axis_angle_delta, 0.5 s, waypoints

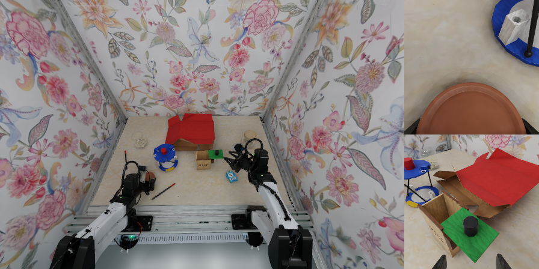R 284 -198 188, 65 69 -33, 73 -69 -1, 45. L 234 275 14, 74 -10 -66, -13 -99 0, 84. Camera -121 -50 881, 63 -1 -78, -2 -100 0

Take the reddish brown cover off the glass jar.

right position: 0.0 -0.1 0.0; rotation: -0.64 -0.02 -0.77 0.5; gripper: 4.5
left position: 0.8 -0.2 0.6; rotation: -0.15 -0.97 -0.17 2.7; gripper: 9.5
